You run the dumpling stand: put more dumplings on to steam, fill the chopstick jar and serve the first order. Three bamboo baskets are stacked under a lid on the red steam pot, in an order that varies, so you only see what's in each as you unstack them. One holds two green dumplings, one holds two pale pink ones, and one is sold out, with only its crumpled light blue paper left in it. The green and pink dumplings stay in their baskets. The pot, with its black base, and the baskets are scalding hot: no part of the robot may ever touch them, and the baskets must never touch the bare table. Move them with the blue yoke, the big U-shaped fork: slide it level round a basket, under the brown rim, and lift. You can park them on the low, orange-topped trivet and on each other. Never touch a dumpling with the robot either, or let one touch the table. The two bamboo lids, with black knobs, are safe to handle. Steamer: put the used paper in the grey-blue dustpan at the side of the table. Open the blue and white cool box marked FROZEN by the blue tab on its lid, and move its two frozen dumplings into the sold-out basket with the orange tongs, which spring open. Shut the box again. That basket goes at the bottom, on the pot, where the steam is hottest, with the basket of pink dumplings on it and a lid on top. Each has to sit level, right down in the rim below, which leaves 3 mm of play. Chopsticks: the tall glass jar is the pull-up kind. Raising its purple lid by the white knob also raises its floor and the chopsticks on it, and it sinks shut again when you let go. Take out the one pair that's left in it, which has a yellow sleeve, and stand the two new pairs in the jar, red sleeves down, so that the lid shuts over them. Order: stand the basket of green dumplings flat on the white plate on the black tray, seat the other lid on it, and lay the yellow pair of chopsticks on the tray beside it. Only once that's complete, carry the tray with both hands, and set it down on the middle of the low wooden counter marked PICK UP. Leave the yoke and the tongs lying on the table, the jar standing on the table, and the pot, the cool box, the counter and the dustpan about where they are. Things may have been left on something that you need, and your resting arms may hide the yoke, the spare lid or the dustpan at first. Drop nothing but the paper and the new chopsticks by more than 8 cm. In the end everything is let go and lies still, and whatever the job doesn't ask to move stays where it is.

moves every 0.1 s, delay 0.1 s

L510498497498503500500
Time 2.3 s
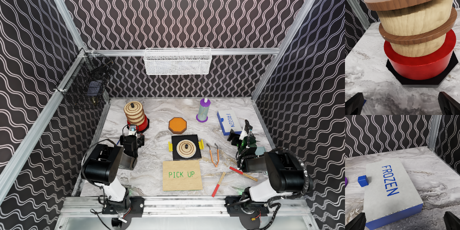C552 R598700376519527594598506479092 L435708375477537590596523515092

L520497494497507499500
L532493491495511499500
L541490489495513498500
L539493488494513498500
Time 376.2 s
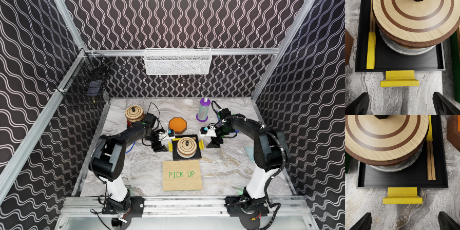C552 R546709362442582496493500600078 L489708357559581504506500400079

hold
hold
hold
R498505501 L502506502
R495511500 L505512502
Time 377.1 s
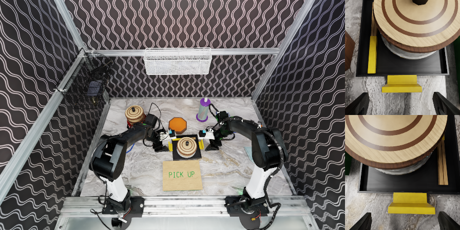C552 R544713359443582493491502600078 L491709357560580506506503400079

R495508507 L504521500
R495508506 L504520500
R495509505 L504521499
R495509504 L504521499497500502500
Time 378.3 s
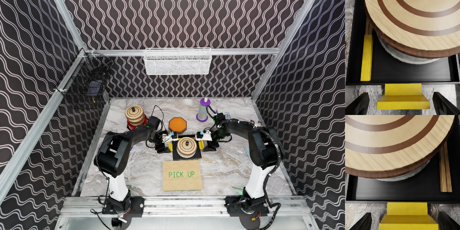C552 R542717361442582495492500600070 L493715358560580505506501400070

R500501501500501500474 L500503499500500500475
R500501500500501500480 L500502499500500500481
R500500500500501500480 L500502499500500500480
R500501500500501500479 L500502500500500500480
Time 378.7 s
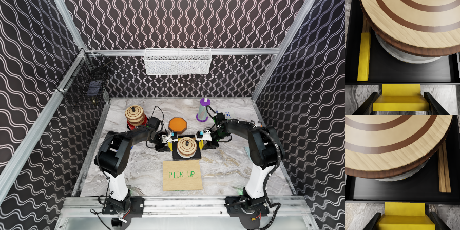C552 R542717361442582496492500600056 L493716358559580505506501400056

L500502499
L500502500
L500502499
L500502499
L500502499
L500502499
L500502499
L500502499
R500487501 L500489500
R500474501501501501490 L500476500
R500464501 L500466499
R500453501 L500456499
R498447497503501500490 L500449495
R497446492503501500490 L500448490
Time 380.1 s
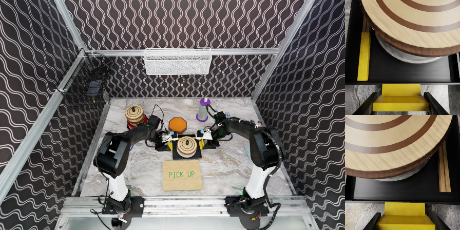C552 R542713360442582494493502600056 L493711357559580503506499400056

R495461480503501500490 L496464476
R494476471503502500490 L493479465500501501490
R494487470502502500490 L492490465
R493492467502503500490 L493494464
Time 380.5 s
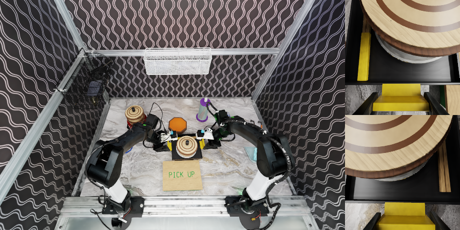C552 R540705353443582495493501600056 L492703350559580503506500400056

R493491468503503501490 L493493467503500500490
R495490475504503500490 L495492475504500500490
R494488475504502500490 L494491474504500500490
R493489474505503501490 L493491474504500500490
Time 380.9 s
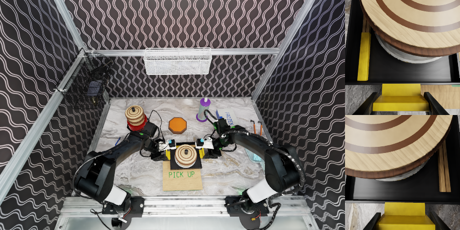C552 R539705341443582494494503600056 L490704338559580501505498400056

R494491477504503501490 L494493477504500501490
R494491475503503501490 L493494472502500501490
R494491476503503501490 L491495471501500502490
R494493476503503501490 L490497470
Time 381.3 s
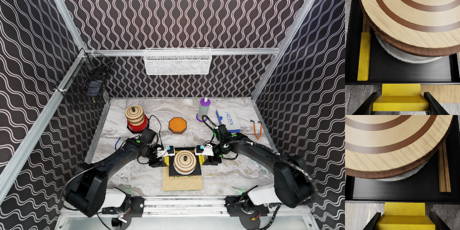C552 R537705331443582495495502600056 L488704329560580501504499400056

R493492473503503501490 L490497467500500503490
R493492474503503501490 L490497468
R495493479503503501490 L490498473
R495497485504503501490 L493501481502500501490
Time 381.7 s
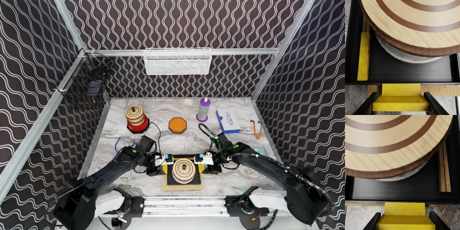C552 R535705320443582495495503600056 L487704318559581500503498400056

R495502490504503501490 L496505489504500500490
R496502495504502501490 L498505494504500500490
R497503501504502501490 L499505500504500500490
R498503506505501502490 L500505505505500500490
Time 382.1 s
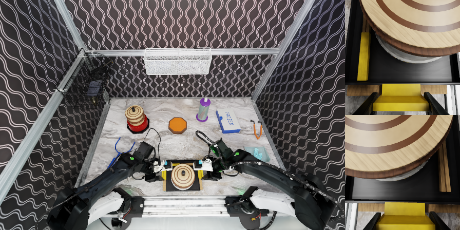C552 R534707314443582495496504600056 L486706313559580500503497400056

R498502507505501502490 L500505506505500500490
R499502506504501501490 L500505506504500500490
R499504505 L500506504
R499507504501501500490 L500508503501500501490
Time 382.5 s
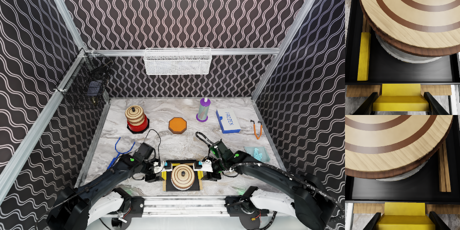C552 R534709315443582497496501600056 L485707313559580502503500400056

R499507503 L500508502
R499503502 L500504501
R499499503500501502490 L500502502501500499490
R499499503 L500502502
R499500502 L500502501
R498500501 L500502501
R498501501 L500503501
R498501501 L500503501
R498501501 L500503501
R498500501 L500503501
R498500501 L500503501
R500498502 L499500501
R501496502 L498498502
R500498501 L498500501
R499500501 L499502500
R499500501500500501524 L499502500500501500524
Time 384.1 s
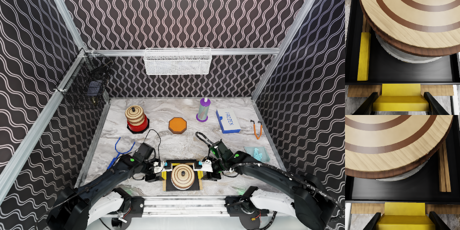C552 R534709315443582498496500600056 L485708314559580502503501400056

R499500501500500501524 L499501500500501500524
R499499501500500501519 L499501500500501500520
R498496502 L500498502
R498495503502499503500 L500497502
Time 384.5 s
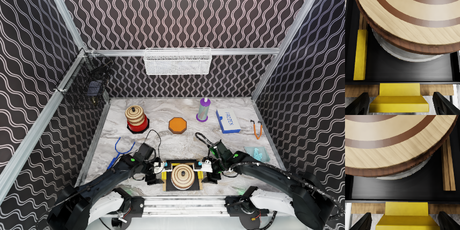C552 R535710315444583496497502600079 L485709313559581501502500400079

R498495503502499502500 L500497502
R502487502502499503500 L497489500
R505478501501498503500 L494481499500501499500
R509470499501498503500 L490472498
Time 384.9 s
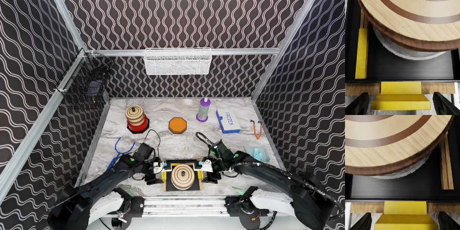C552 R535709315443582497498502600079 L484709313558581502502500400079

R511465498500497502500 L489464498
R511468496500497501500 L490466496499502498500
R511472494499497500500 L491471493498503498500
R507485493498497499500 L495483492497502499500
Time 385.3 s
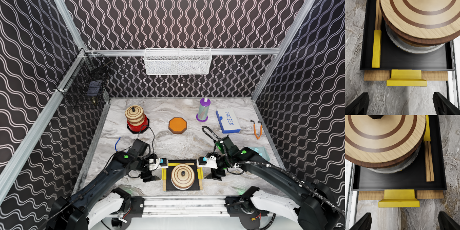C552 R538700317442581500499499600079 L480700315559581505504503400079

R504494495498497499500 L499491494497502500500
R501497496 L501494495
R500497498 L502494497
R499496499 L503493499
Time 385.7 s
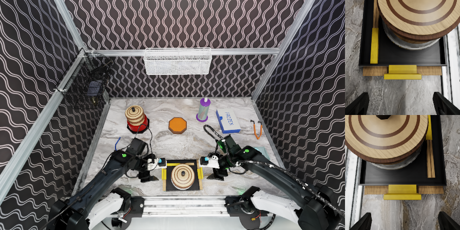C552 R540699316443582498497500600079 L479699314558582502503501400079

R499496499 L503493499
R499496499 L503493499
R499496499 L503493499
R499495500 L503493499
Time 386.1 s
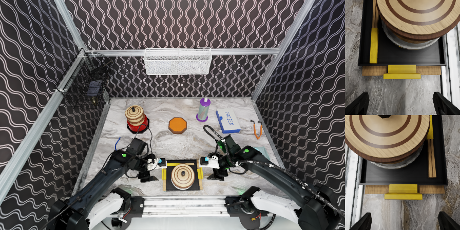C552 R540699315443582498497501600079 L479699314558582502503501400079

R499496500 L503495499
R499497500 L502498499
hold
hold
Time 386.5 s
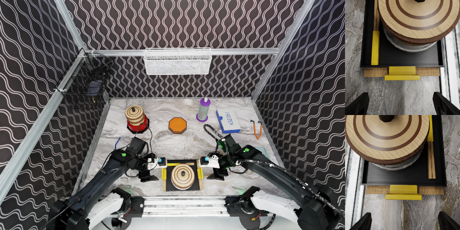C552 R540698315443582497496501600079 L479697314559581502502501400079

hold
hold
hold
hold
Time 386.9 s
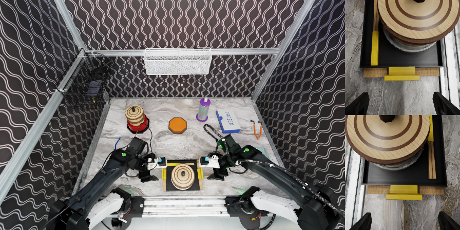C552 R540698315442582497496501600079 L479697314559581502502500400079

hold
hold
hold
hold
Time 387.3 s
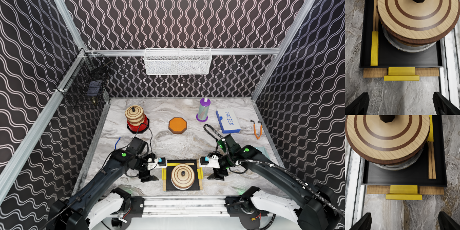C552 R540698315442582497496501600079 L479697314559581501502500400079

hold
hold
hold
hold
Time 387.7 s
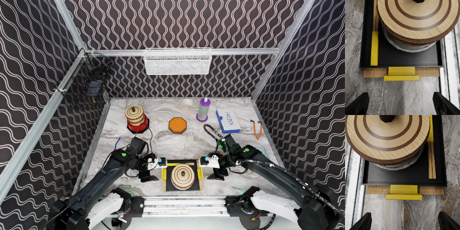C552 R540698315442582497496501600079 L480697314559581501502500400079

done
